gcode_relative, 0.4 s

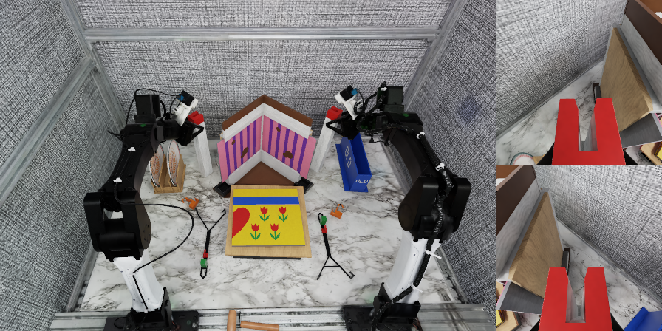R 533 -222 283, 59 66 -47, 74 -67 -1, 32. L 516 223 287, 65 -59 -48, -68 -73 -2, 32. Camera -151 66 873, 65 -1 -76, -2 -100 0

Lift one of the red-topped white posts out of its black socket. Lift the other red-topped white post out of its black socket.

T1 G91 G1 X-1.3 Y-0.5 Z-6.8 A-0.1 B0.3 C-0.1 S19.9
T2 G91 G1 X-0.4 Y0.2 Z-6.4 A0.1 B0.5 C0.0 S20.1
